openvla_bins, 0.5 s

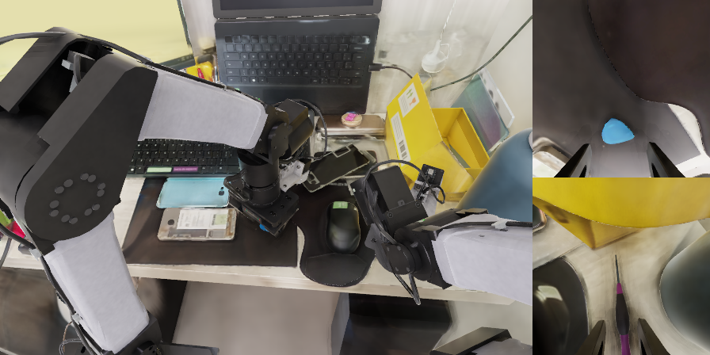R 242 95 590, 42 3 90, 85 33 -41, 31. L 1 82 631, 7 62 78, 76 47 -44, 53. Camera 561, -5 -64 -77

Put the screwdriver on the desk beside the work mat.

129 131 132 121 132 128 82 129 130 132 126 127 129 143
